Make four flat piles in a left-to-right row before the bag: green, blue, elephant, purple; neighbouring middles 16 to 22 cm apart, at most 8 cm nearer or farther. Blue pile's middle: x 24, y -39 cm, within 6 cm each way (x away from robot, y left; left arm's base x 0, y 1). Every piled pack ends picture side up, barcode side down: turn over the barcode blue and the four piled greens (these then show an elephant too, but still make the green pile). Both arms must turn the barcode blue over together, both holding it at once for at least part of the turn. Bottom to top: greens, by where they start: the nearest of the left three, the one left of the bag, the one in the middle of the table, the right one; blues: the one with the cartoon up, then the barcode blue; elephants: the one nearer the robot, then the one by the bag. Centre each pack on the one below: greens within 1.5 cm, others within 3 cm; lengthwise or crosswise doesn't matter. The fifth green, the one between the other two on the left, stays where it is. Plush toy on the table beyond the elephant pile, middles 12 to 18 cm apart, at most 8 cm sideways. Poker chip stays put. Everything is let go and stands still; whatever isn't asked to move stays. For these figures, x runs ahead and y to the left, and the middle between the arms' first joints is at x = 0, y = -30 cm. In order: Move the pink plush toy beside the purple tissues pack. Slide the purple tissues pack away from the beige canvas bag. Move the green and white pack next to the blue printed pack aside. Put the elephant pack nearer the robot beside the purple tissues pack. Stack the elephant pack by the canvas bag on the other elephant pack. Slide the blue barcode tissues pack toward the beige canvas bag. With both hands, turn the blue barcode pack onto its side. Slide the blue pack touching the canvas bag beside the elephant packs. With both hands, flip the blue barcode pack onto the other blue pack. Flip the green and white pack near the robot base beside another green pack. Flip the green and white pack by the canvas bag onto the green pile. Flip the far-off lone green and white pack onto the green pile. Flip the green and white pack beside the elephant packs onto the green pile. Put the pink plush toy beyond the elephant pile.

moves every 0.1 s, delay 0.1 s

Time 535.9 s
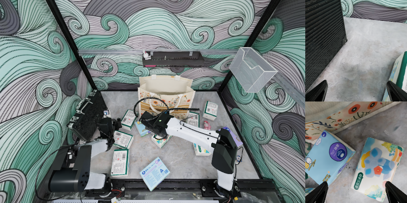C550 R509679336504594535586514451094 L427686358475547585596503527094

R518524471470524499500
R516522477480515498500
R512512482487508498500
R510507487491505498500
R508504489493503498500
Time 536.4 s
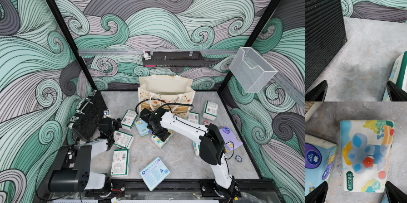C550 R511686331509599514574503433094 L427686358475547585596503527094

R509503490493502498500
R509503491493501498500
R509503491494501498500
R509503491494501497500
R509502492494501497500
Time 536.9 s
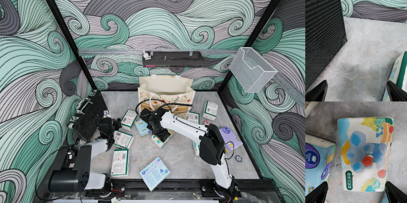C550 R511687331509599513573502432094 L427686358475547585596503527094

R508501493494501498500
R508501493494501498500
R508501492494500498500
R508501492494501498500
R508501493494501498500
R508501493494500498500
R508501493495500498500
R508501493495500498500
R509501493495501498500
R508501493495500498500
R508501493495501498500
R508500493495501498500
R508500493495500498500
R508500493495500498500
R508500493495500498500
R508500493495500498500
R508500493495500498500
R508500493495500498500
R507500495496501498500
R505500496497500498500
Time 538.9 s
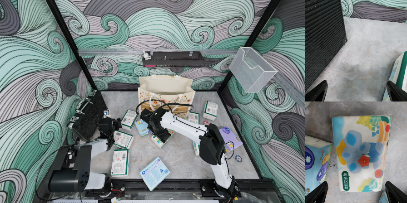C550 R512687330510599510573500432094 L427686358475547585596503527094

R504500497
R503500498
R502500499
R502500499
R502501498
R503502498
R504504496
R504506495
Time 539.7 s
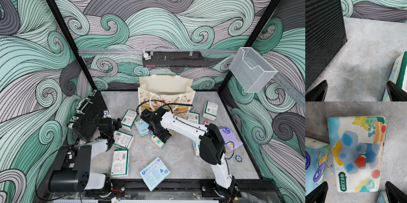C550 R514688329511599508573497431094 L427686358475547585596503527094

R503505496
R500502498
R499501500502500503500
R499502500502500503500
R500508501501499503500
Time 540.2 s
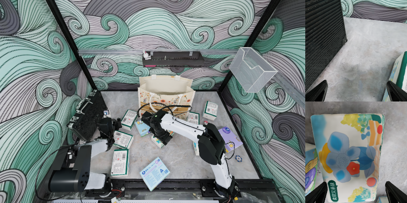C550 R515692328512599507573496431094 L427686358475547585596503527094

R501515501
R503520501
R504521501
R500514504
R497509505
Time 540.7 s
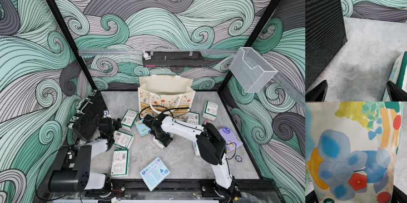C550 R517699327512599507572496431094 L427686358475547585596503527094

R497504504501499501460
R497503503501499501460
R498503502500499501460
R498503502500499501460
R499503502500499500460
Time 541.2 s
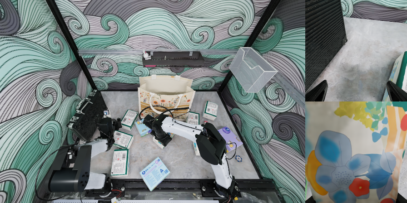C550 R516700328511599508573497431082 L427686358475547585596503527094

R498503502
R499503502
R499503502
R499503502
R499492502
R499482502
R499461502
R499442502
R510440499500496501490
R524447493499492500490
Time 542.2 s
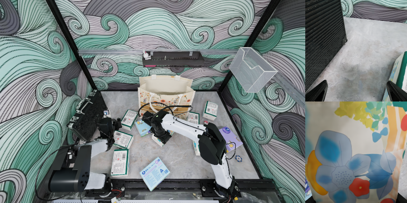C550 R514689330509599509573499432082 L427686358475547585596503527094

R549460485497485499490
R564465482497479500490
R580468479498472502490
R583468481500467504490
R584470483503462505490
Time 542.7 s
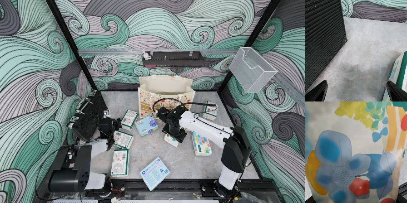C550 R542679322511599503585492448082 L427686358475547585596503527094

R582471484504459505490
R575476486505459504490
R569479486505459502490
R553490488504464501490
R539499489504469500490
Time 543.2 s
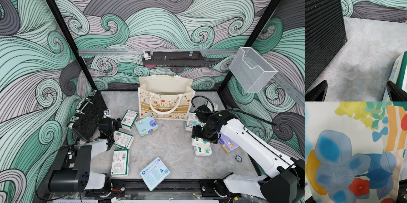C550 R576671317504599509598498481082 L427686358475547585596503527094

R519508494503476500490
R505511499503483501490
R497506505505489502490
R495500508506493503490
R495495508507495503490
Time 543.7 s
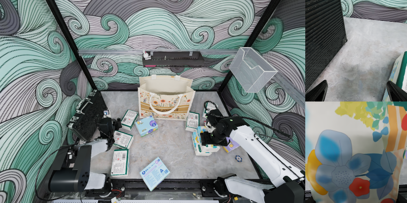C550 R582676314504600506600496499082 L427686358475547585596503527094

R496494507506497503490
R496494506506498502490
R496494505505498502490
R496494505505499502490
R497494505505499502490
R497494505505499502490
R497494505505499502490
R497494505505499502490
R497494505505499502490
R497494505505499502490
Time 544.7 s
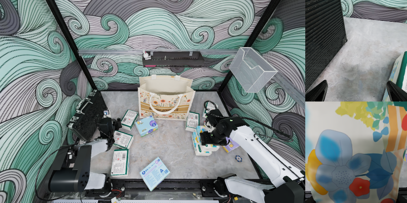C550 R581676315503600509600496501081 L427686358475547585596503527094

R498496504503499502490
R498498502
R499499502
R499499502
R499499502
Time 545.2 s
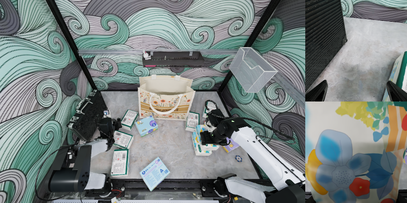C550 R581675315502599511600497502081 L427686358475547585596503527094

R499499502
R499499502
R499499502
R499499502
R499499502
R499499502
R499499501
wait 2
R500502501
R500506500
R500512499
R501518497
R501520497
R500519499
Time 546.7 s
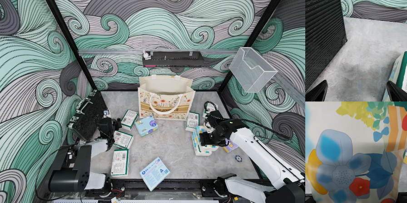C550 R581680314502599510600497502081 L427686358475547585596503527094

R499518501
R499517502
R500512502
R500507502
R500505500501501500514
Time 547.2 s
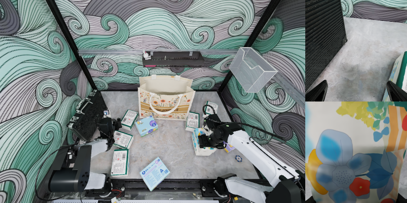C550 R581685315502599512600498502081 L427686358475547585596503527094

R500504498500500500514
R501503498500501500513
R501503497
R501503496
R501504495
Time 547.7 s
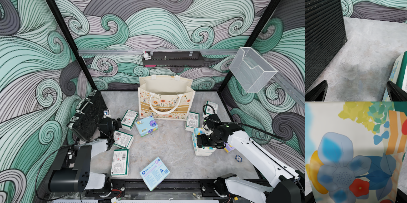C550 R581685316502599514600498502094 L427686358475547585596503527094

R502504495
R502504495
R502503495
R502503495
R501493494
R501483492
R501465491
R501449490
R499454488499500500500
R498467484497498499500
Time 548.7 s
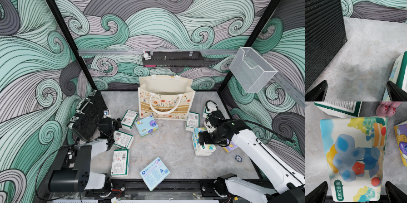C550 R580671317500598518600499502094 L427686358475547585596503527094

R486488476496491499473
R474498474497485499473
R455503470502476501485
R445507468504470503500
R433511464506464504500
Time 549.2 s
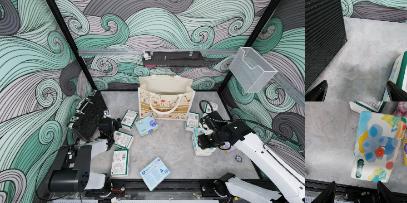C550 R567668307494598519595500531068 L427686358475547585596503527094

R424511466508461506500
R415511466509457509500
R411511467509456510500
R410511469509456511500
R410511469509455512500
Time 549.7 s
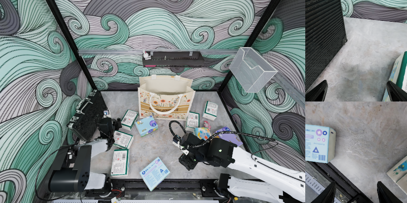C550 R534672291474595518559501581068 L427686358475547585596503527094

R418508472508459513500
R423504475508461513500
R437504481506469513500
R446504484505474512500
R463505490504483510500
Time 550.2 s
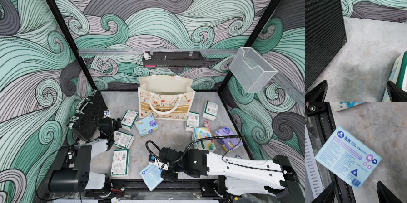C550 R510678281459591508517499598068 L427686358475547585596503527094

R475508493502489507500
R485506496501494505500
R492508497500497502500
R497508496
R498508496
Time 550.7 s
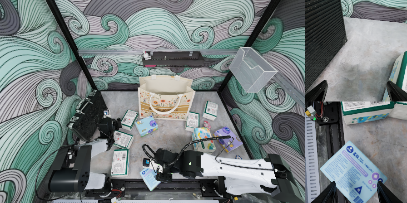C550 R504678281452587507509497600068 L427686358475547585596503527094

R499508496
R499508496
R499509496
R499509496
R500509496
R500509496
R500508496
R499508496
R499508496
R499508496
R499508496
R499508496
R500507496
R501504498
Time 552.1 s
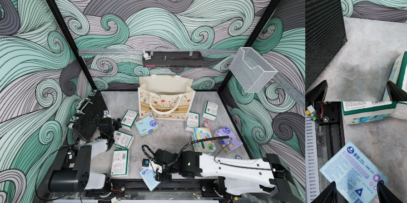C550 R504680280453588506509498600068 L427686358475547585596503527094

R500501499
hold
hold
R500506499 L504496497499502498460
R501512498 L508492493498504497460
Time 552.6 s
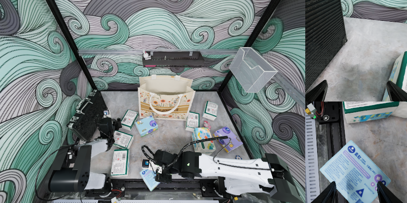C550 R504681280453588506508498600068 L427686357475547585596503527076

R502520498 L520481483496509492460
R501525498 L530474474494513488460
R499524499 L543473461489518481460
R497520500 L553478452483523477473
R500516500500501500500 L565490441475527473489
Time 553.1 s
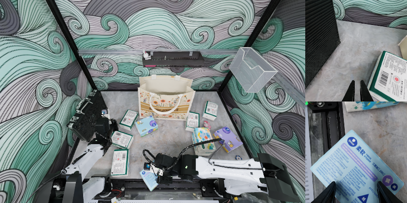C550 R506690279454589505507498600068 L436672349494549587599491513000

R506517499499501496500 L572500431469529471500
R510519498499501494500 L577515423463529470500
R514520498499501492500 L577522418460529469500
R519520506499506491500 L574531418458526471500
R523519513500511491500 L570533420458523472500
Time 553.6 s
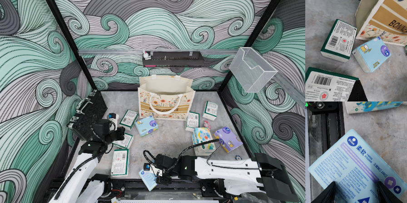C550 R504691279452588505507498600068 L464672326541569560590457487000

R531519528501521490500 L563534428461519476500
R538519540501529490500 L555538434463516479500
R545518552501537489500 L543539446468511484500
R550518558502540488500 L535537458474508487500
R548519546501535487500 L524526476484504490500
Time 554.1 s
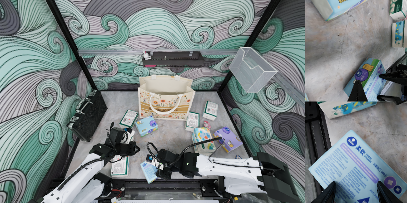C550 R508690290452586516532500595068 L485687302566573518575434492000

R544519533500529487500 L516517487491502492500
R538519519499520487500 L510507496496501494500
R535519511499515488500 L507501498499501495500
R531518507499511488500 L505500497498501496500
R529517505499509488500 L503502494497501497500
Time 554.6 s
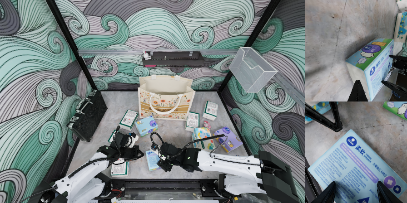C550 R511691298456586525549500587068 L488692301570570513571430496000

R521504505500507492500 L502502493497501498500
R513493505500505496500 L502503493497501499500
R512478504500505496500 L502503493497502499500
R511463504500505497500 L501502493497502499500
R513461508495506497500 L501503493497501499500
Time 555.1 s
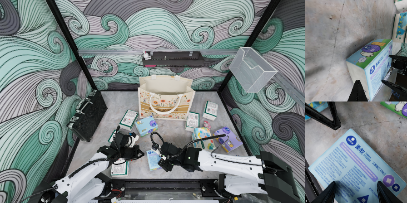C550 R513689297459588524550499587068 L489692301571569514571429495000

R515464511490508499500 L501503493497501499500
R527484516476512502460 L501502493497501499500
R536502515463514504460 L501502493497502499500
R540513513453516512460 L501502493497502499500
R536516509449517520472 L501502493497502499500
